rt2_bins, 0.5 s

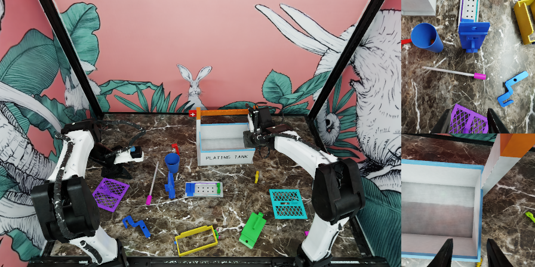R 455 -175 149, 58 5 -81, 12 -99 2, 40. L 279 290 183, 4 -50 -87, -100 -8 0, 41. Camera -136 48 887, 64 -1 -76, 0 -100 1

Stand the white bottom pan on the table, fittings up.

0 112 169 137 107 154 184 110 128 128 128 128 128 128 143
